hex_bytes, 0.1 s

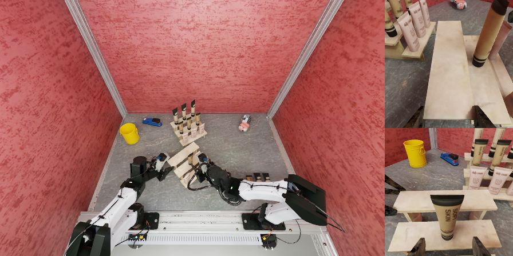R 29 737 363, -59 32 74, 77 -2 63, 50. L -115 776 372, 68 43 59, 66 0 -76, 51. Camera 894, 1 78 63, 100 -1 0

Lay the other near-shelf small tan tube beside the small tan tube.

8008008007FC7FE7FA75E8008008008008008008A4
